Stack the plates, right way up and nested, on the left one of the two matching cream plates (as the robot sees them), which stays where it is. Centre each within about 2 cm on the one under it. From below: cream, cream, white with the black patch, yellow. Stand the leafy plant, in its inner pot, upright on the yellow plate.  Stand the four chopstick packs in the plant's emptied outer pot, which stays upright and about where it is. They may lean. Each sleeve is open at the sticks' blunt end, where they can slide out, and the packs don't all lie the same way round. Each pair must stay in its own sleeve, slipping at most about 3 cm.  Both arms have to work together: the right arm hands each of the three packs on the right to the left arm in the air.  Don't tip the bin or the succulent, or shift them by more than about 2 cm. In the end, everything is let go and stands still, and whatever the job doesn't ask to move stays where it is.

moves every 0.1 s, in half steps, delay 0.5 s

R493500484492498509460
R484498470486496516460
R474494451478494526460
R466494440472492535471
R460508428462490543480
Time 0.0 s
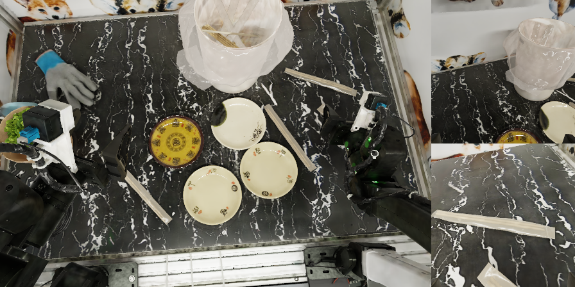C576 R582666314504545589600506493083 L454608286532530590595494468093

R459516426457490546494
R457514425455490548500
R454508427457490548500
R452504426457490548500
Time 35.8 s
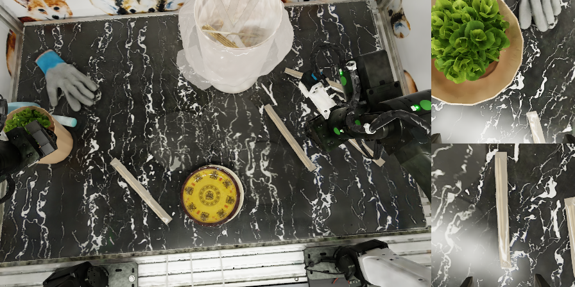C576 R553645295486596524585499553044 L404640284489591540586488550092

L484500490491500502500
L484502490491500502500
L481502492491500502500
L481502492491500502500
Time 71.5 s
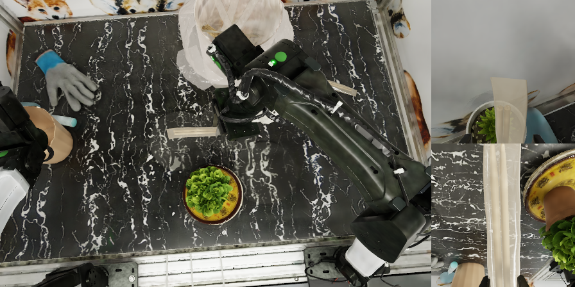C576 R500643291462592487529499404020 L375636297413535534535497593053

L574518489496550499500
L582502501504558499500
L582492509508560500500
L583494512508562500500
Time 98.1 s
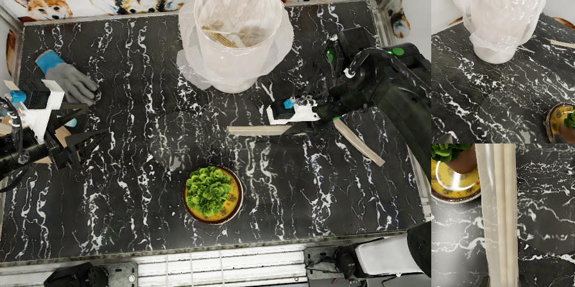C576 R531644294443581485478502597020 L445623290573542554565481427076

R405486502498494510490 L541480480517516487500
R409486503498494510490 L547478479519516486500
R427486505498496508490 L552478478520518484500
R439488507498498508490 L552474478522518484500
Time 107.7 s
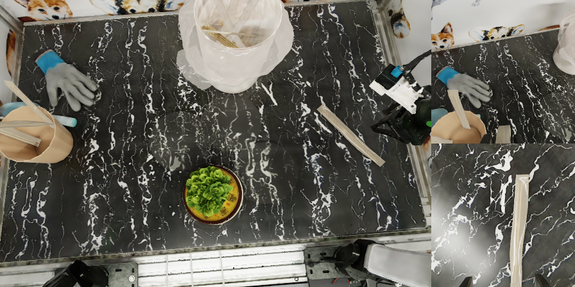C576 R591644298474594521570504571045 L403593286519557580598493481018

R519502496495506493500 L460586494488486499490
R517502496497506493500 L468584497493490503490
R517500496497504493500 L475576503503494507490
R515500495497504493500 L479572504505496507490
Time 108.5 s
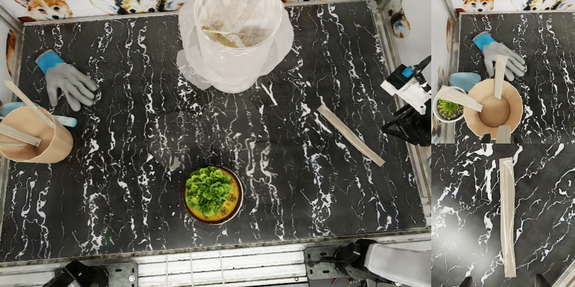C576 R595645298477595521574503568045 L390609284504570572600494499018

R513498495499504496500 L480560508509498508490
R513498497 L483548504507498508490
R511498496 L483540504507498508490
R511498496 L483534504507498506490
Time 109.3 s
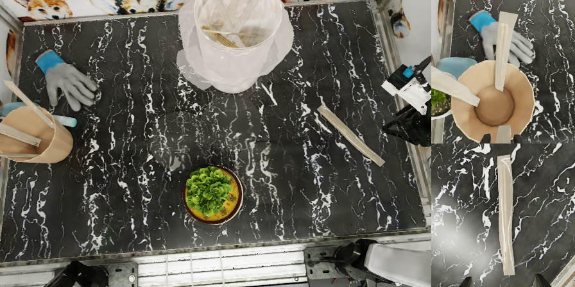C576 R596645298478595521574502567045 L390629283503569572600495500018

R509498498 L490518500
R509498498 L492520500
R505498497 L492526498
R504498499 L492528498
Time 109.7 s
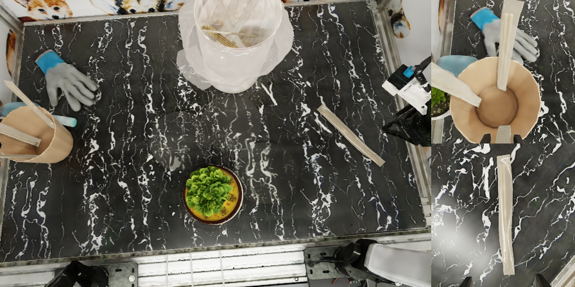C576 R596645298478595521574502567045 L389634283502569573600496501018

R504498499 L492522498
R504498499 L492516498
R504498499 L492512498
R504498499 L494510499
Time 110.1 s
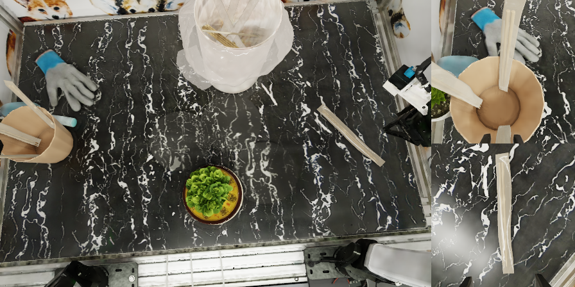C576 R597645298479595521575502567045 L389635283502568573600497501018

L494510499
L495512497
L495510497
L495512497
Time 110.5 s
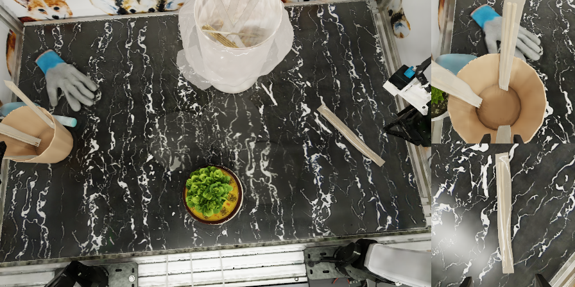C576 R597645298479595521575502566045 L389637283501568573600497501018

L495512497
L495512497
L495512497
L495512497
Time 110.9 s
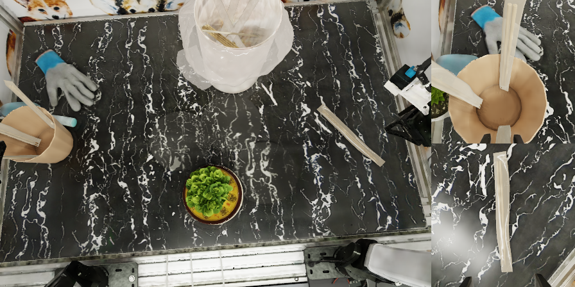C576 R597645298480596521575501566045 L389637283501568574600497501018

L496508499
L498504500
hold
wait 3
R498516498497500497500 L502502500500502498529
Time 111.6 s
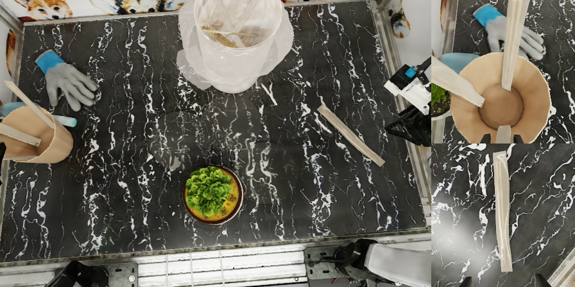C576 R597645298480596521575501566045 L388638283500568574600498501018

R499534496493498494500 L502502500500502498529
R500562490486498489500 L502502500500502498523
R501590486481498486500
R499592487481496486500 L503502503
R502596490481496484500 L504496499
R506598493483496482500 L503490495
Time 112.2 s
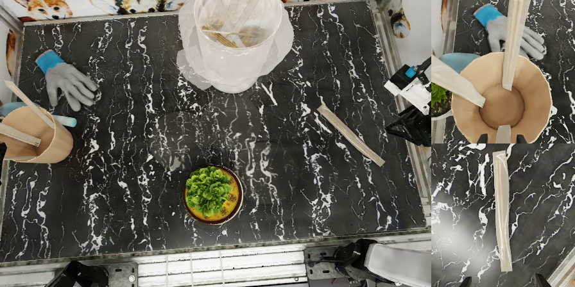C576 R598645298481596521575501566045 L388638283500567574600498501046

R504588493485498483500 L503488495
R503586495489498485500 L504480491
R505584497490498488500 L506474489
R502584498494498491500 L505460485
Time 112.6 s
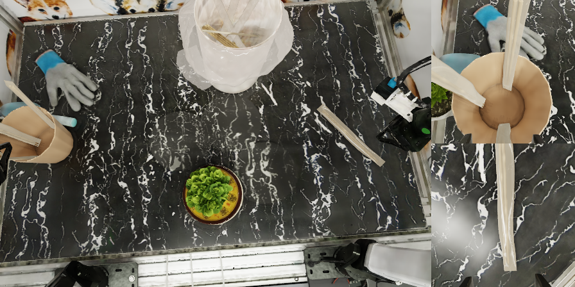C576 R598659295487599510574503567045 L387638283500567574600498501046

R500584498495498495500 L506452483
R498572500 L506446481
R498560502 L508448479
R496552501 L519454479501506496531
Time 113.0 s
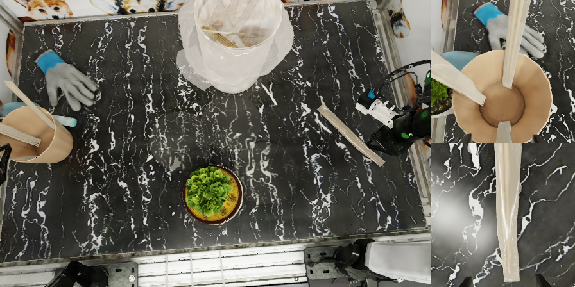C576 R598669294493600505574502567045 L387638282501568573600497501046

R495550497 L527458481501508494531
R493548494 L538462484504512493516
R491546492 L542464486504514493500
R491536492 L547466490506516491500
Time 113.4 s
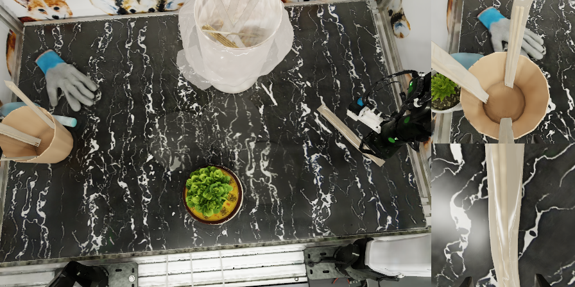C576 R599679294495600503574501567045 L387631279499567574600499502046

R492526490 L551470492508518491500
R492520490496498499460 L556476498508520490500
R490518488496498499460 L561480503511524488500
R489518485494498501475 L566486506511526488500
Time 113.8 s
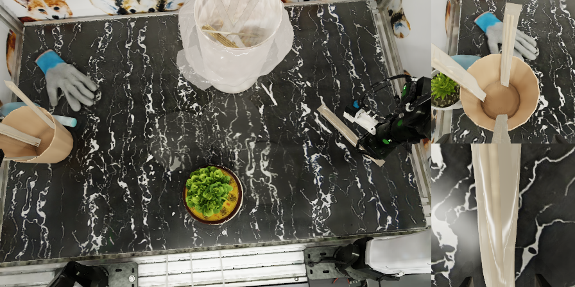C576 R599684295496600504574500567045 L390627277503566575600498498076

R489518483494498501481 L570492507509526486500
R489518483494496501481 L573498505509526486500
R489518483494496501481 L569498504509526486500
R489502485494496501490 L567498504509526486500
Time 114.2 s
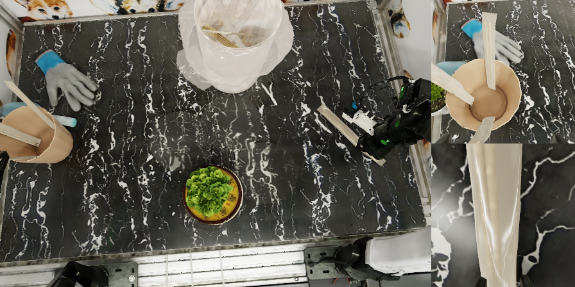C576 R600685295496600505574499567020 L396623276511562578599495490076

R489486485494496501490 L564496506511526486500
R490456490494496501490 L564494506511526488500
R489428496 L562494507511524488500
R490432500 L546492506510518492500
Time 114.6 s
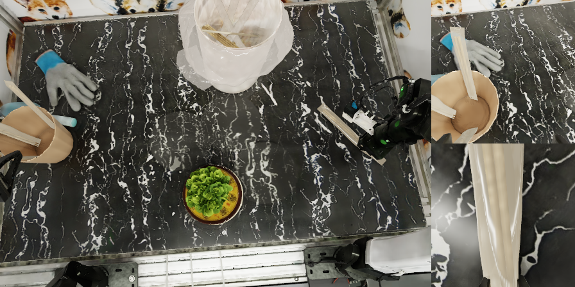C576 R600685296496600505575499567020 L404622276521558579598492479076

R467434493501490504490 L544492505508518490500
R444444484498484510490 L544492505508518490500
R441454481496482511490 L542494505506516489500
R426456490501476516490 L542494503506516489500
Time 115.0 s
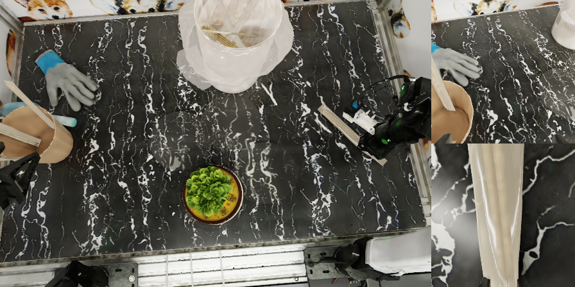C576 R600681296496600504574501567020 L412622277533553578594489468076

R414462490502474519490 L542494505506516489500
R404466488502470521490 L542494505506516489500
R398464490503466523490 L544494503506518489500
R398462490505466526490 L544492503508516490500
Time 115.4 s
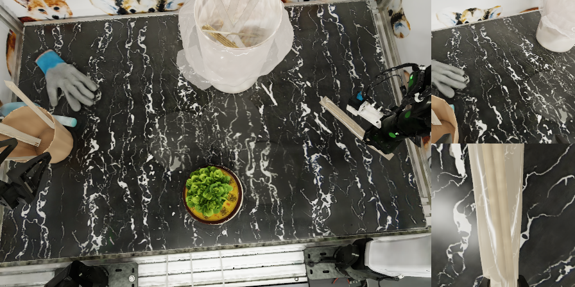C576 R595671297494600505571501571020 L418622277541548578591488460076

R404462492507468524490 L542492503508516490500
R402462491507466526490 L542494503507516487500
R400460491507466526490 L542492505507518487500
R404462492507466526490 L542492505506518489500
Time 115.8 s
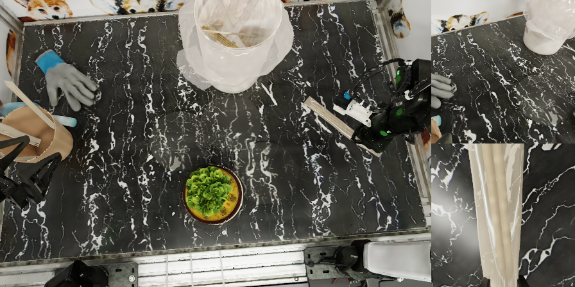C576 R584667296487599504562505578020 L422622278546545576588488454076

R402462489507466526490 L542492503506518489500
R402460489507466526490 L542492503506516489500
R406462490507466524490 L540492502506516489500
R404460490507466526490 L542492503506516489500
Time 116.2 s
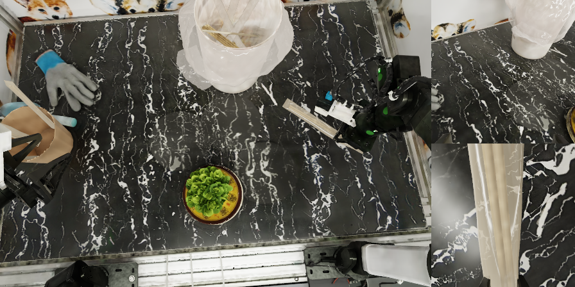C576 R570663296477597504549508587020 L428622278553540575584487447076

R402462489505466526490 L542492505506516489500
R406464488503466525490 L540492502506516489500
R404468488503466525490 L540490502508516491500
R403474485500466527490 L540490502508516491500
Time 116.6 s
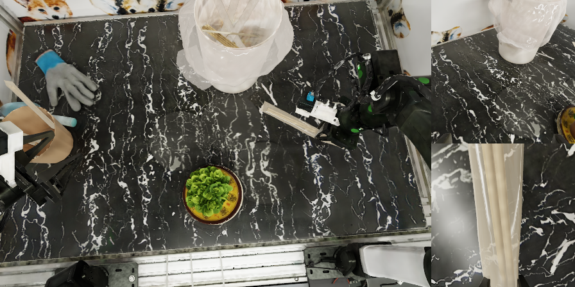C576 R555658296467594502533509594020 L434622279561535571579487440076

R407478484499466524490 L540490502506516491500
R405476486499466524490 L538490504506516489500
R404474488500466527490 L540490504506516489500
R407474486501466525490 L538492504506516491500
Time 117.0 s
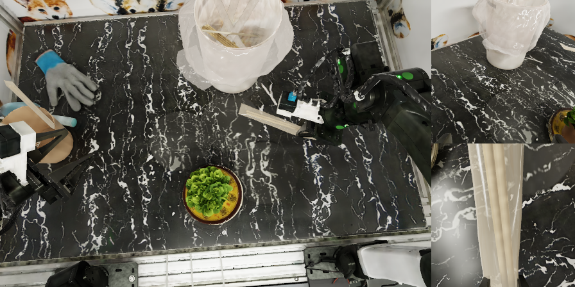C576 R542652296458591501517507598020 L439622279567531568574487434076

R405474484499466524490 L540492504506518491500
R403472485499464524490 L540492504508518491500
R409474485499468524490 L538496504506516491500
R416476482499468522490 L542496505506518491500
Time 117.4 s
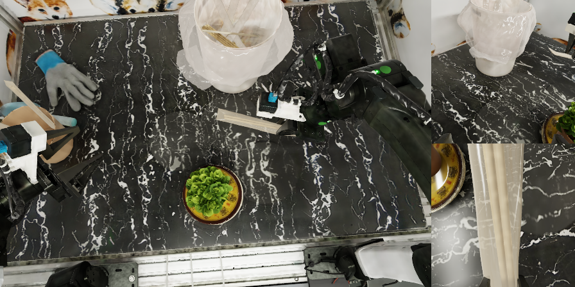C576 R531648296451587496504506600020 L444621279572527564569487429076

R418478481497470522490 L548492506506518489500
R428480483498474520490 L554492507508520490500
R438486483496476518490 L556492508508522490500
R461494483495484513490 L553488509510522490500
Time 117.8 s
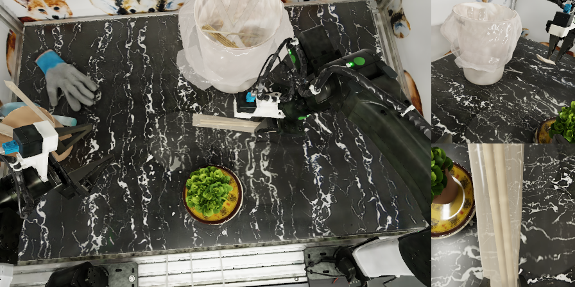C576 R517644296444583490488504599020 L449621280577522559562489423076

R474498486496488509490 L553488509510520490500
R483502484496490507490 L567490510513524488500
R484502486496492507490 L581488513515530485500
R484502486494492507490 L568488515515524487500
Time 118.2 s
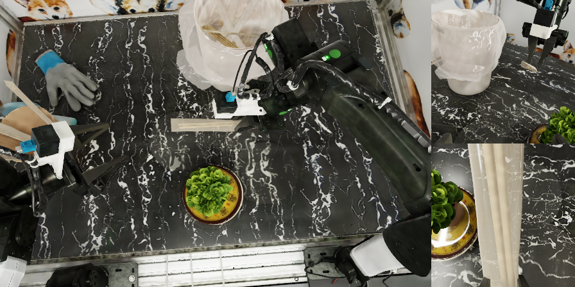C576 R507640295440578485476501597020 L458621280585516551553490416076

R484502486494492507490 L568484518517522487500
R484502486494492507490 L564478518519520490500
R484502486497492505490 L561480519515518489500
R484502486497492505490 L553478519512510492500
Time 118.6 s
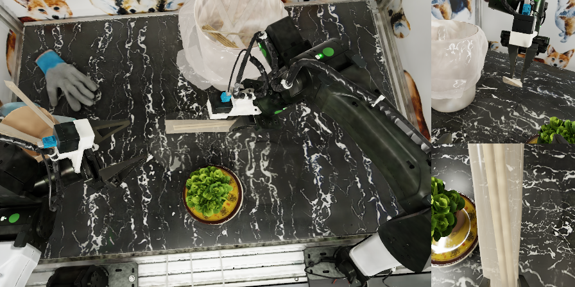C576 R506640295439578484475501597020 L467621281591510540541491409076

R484502486497492505490 L545468520511502494500
R486502487497492505490 L540466523511498496500
R486502489497492505490 L533474526507496497500
R486502489497492505490 L527484526503494497500
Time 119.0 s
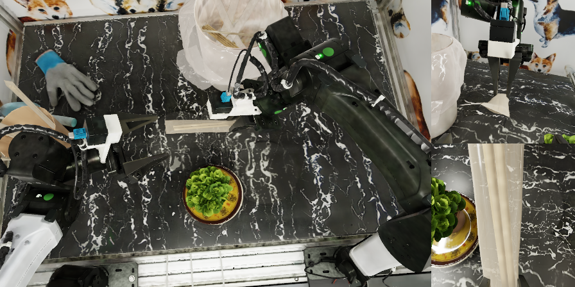C576 R506640295439578484475501597020 L478623283596504528528493404076

R486502489497492505490 L520488523500494498500
R486502487495492505490 L520488521
R486504487495494505490 L520486521
R488502489495494505490 L524486521
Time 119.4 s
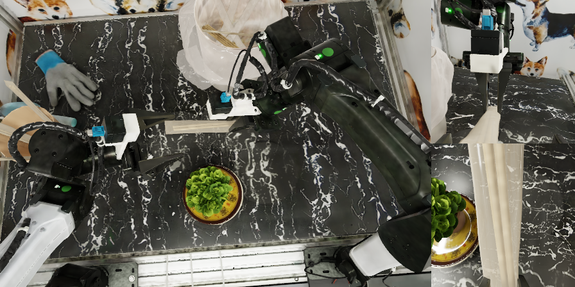C576 R506640295439578484475501597020 L484621283597502525525497403076

R490502490497494505490 L524488521
R490502490497496505490 L518488520
R490502492497496505490 L512488519
R491502492497496503490 L508486518
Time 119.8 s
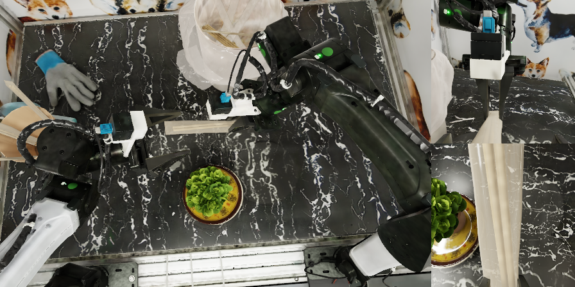C576 R505640295439577483474501597020 L486621284597501525525497403076

R491502492497496503490 L507486516
R491504492497496503490 L506488511
R491504492497496503490 L504492509
R491504492497496503490 L504492509
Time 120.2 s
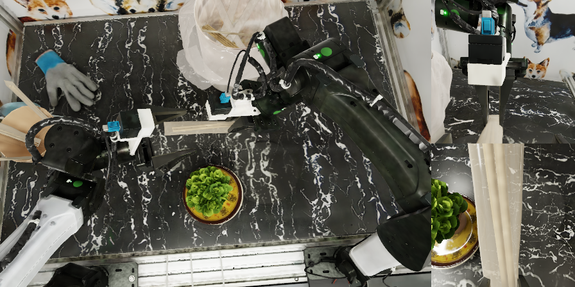C576 R505640294439577482474501596020 L488621285597502526526497403076

R491504492497496503490 L505492507
R491502492497496503490 L505492507
R491504492497496503490 L505492507
R493504494 L505492507
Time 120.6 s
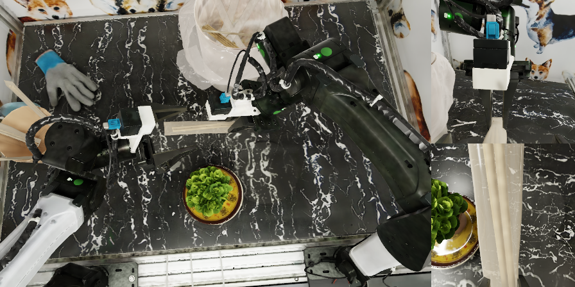C576 R505640294439577482474501596020 L488620286596501527527498404076

R495504495 L505492507
R497504495 L505494507
R497504497 L505496507
R497504497 L505496505
R497504497 L505496505
R497504497 L503496505
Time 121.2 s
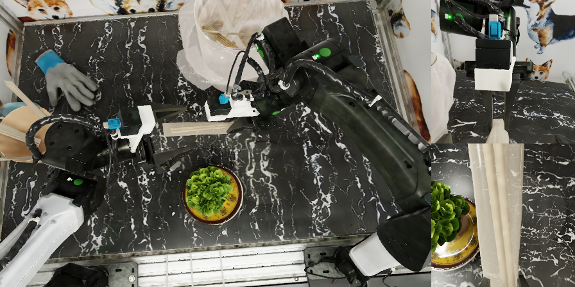C576 R504640294438576481473501596020 L488620286596501527527497404076

R497504497 L503496505
R497504497 L503494505
R498504498 L503496505
L503496505
L503496505
L503496505
L503496505
L503496505
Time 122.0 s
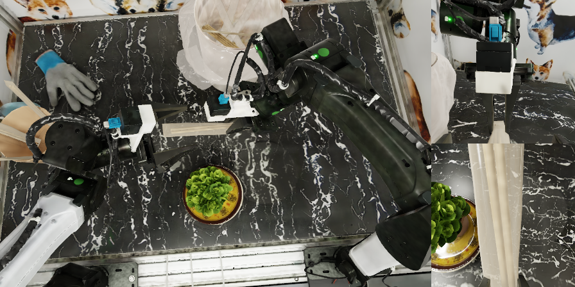C576 R504640293438576481472502596020 L488620286596501527527497404076

L502496502
hold
L500500500500500500460
L502498500500500500460
L502498500500500500460
L500500500500500500463
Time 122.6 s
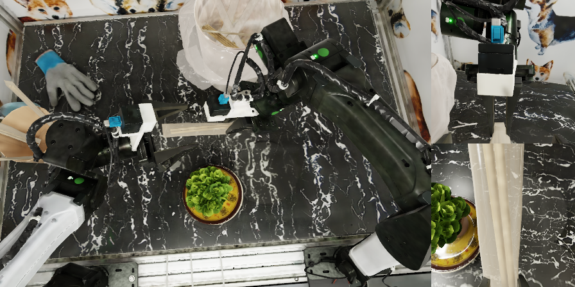C576 R504640294438576481472501596020 L489620287596501527527497404076

L500500500500500500473
L500500500500500500483
L500500500500500500483
L500500498500500500483
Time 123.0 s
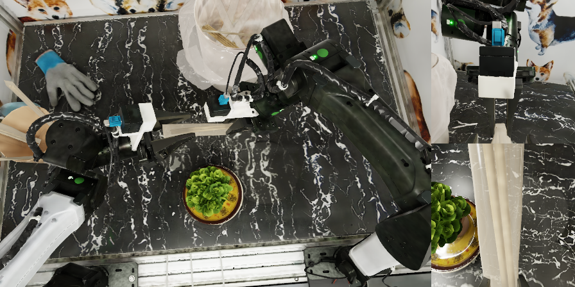C576 R504640293438576480472502596020 L489619287596501527527497404023

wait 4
R500498500500500500536
R500498500500500500536
R500498500500500500528
hold
hold
hold
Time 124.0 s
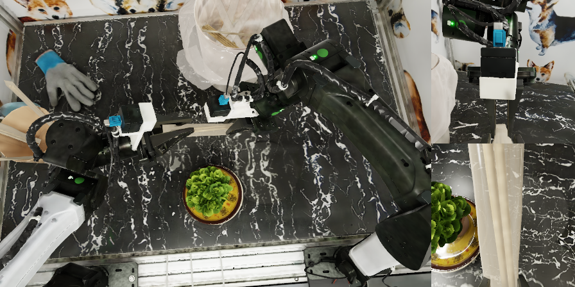C576 R504640293438576480472502596026 L489619287596501528528497404019

hold
R514492503
R529484508
R550476513500506500500 L481496494
R568470517500510498500 L463492490
R579474511499524496500 L442486486496488501490
R582474499500534492500 L426488484489476502490
R582478489500542490500 L427494487483464503490
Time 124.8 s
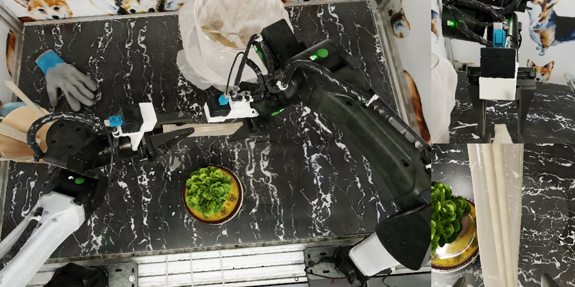C576 R505640293438576480471502596054 L489619287596501528528497404019

R581482493501548486500 L433502496479456502490
R584492501501552484500 L437514507475448503490
R584500508500554482500 L434522513471444502490
R586502508498556481500 L431524516471440502490
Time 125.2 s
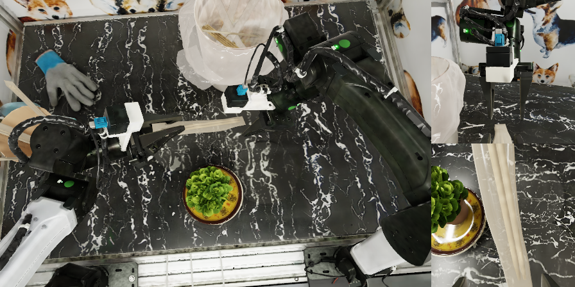C576 R517639295437576484483507598054 L480614285594499535535501406019

R586502510498556481500 L431524518471438502490
R588500509500558482500 L430528520471438504490
R589500507500556480500 L433528518469438504490
R589500505500556480500 L433524516471438502490
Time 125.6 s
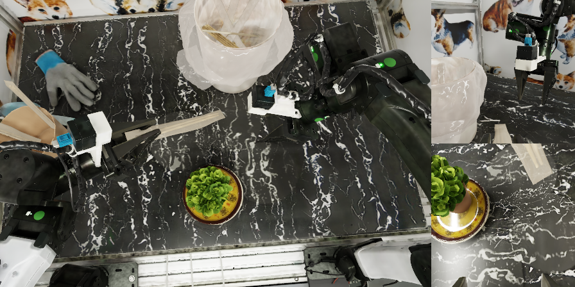C576 R527638293439579495504510599054 L473609283585500552552498415019

R589502507500556480500 L434510514475438503490
R576504506500548482500 L432498512479438502490
R564502506501540484500 L430494512481438504490
R543498507503526488500 L428496509481436504490
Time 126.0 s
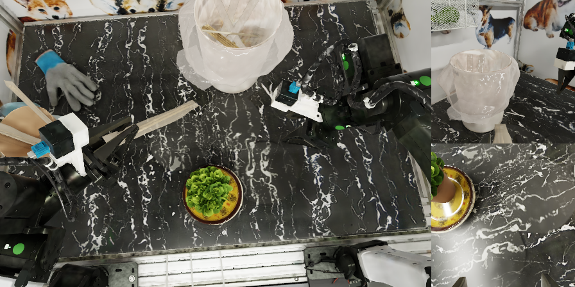C576 R540639292446584508533512593054 L463609285564507577577491437019

R531498507504516491500 L427498507483436504490
R521496507506510491500 L425498505483434504490
R517496506506508493500 L423496504483434503490
R517496506506506493500 L424492502483434503490
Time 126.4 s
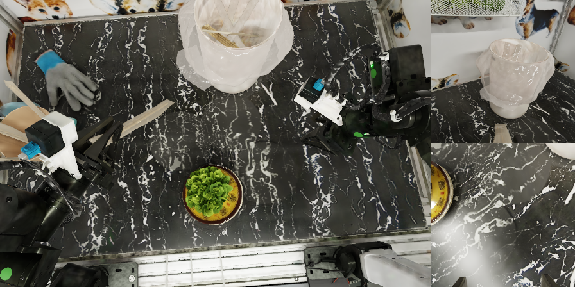C576 R549639292454587516551512585054 L457608286544513589590488457019

R517494506506506493500 L422492502485434503490
R517494506506506493500 L422498500483434504490
R517494506506506493500 L423500496482434506490
R517494506506506493500 L424496492484434507490
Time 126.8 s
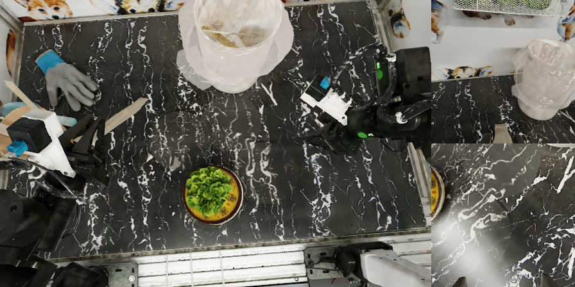C576 R551640292455588517555512582054 L449605287518519596598488484019

R517494506506506493500 L424492490485434505490
R513494505506506493500 L421492487485434505490
R509494504505504495500 L421490485485436505490
R503494503 L422494481484436507490
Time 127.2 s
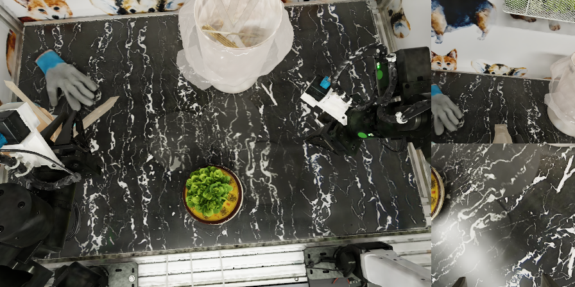C576 R551640292456588517556512582054 L440602288486526595598489517019

R502498502 L423496479482438508490
L417496478482436508490
L413494475482436508490
L412498473480438508490
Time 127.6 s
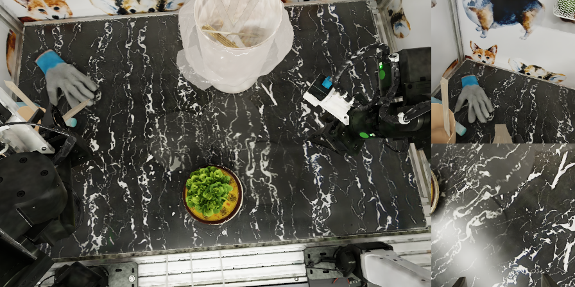C576 R553639293458589519558510581054 L431599289460532586589491545019

R500496502 L410504473478438508490
L413530477475450501490
L417554484473462494490
L436558484475476493490
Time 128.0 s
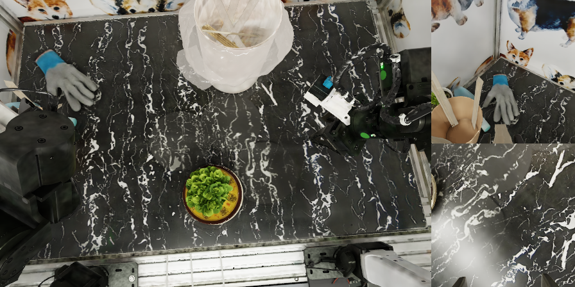C576 R553639293459589519558509581054 L423597290440536571575494566019

L452570496476488487490
L462586506475496482490
L466592513473500482490
L470594518476502479490
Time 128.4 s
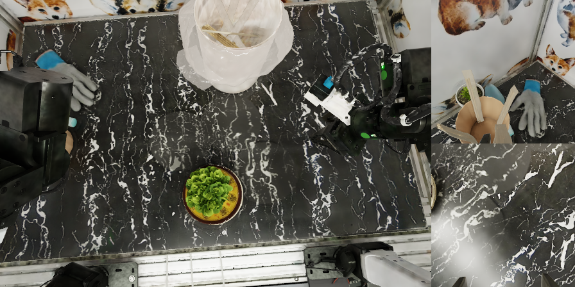C576 R553639293459589520558509581054 L410599290424542550554498584019

L471596522478504479490
L473592519478506479490
L480592516481506482490
L489584514483506484490
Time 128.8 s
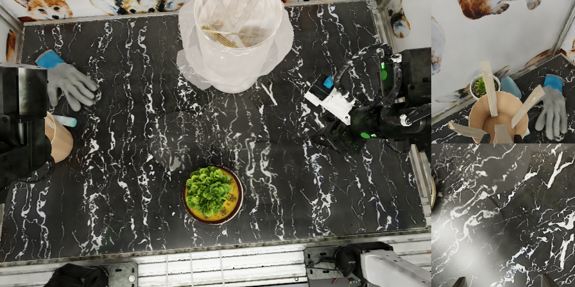C576 R553639293459589520558508581054 L402608290425551541548500588019

L494572509486504489490
L499564506487504493490
L500558500490502498490
L499554496490502500490
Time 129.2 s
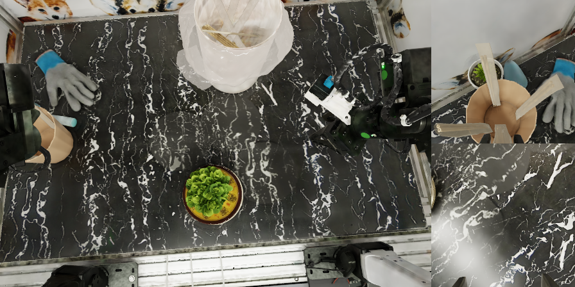C576 R553639293459589520558508581054 L397621292431563537548500588019

L499548494490500500490
L499538494492500500490
L499530494492500500490
L500532492492500500490
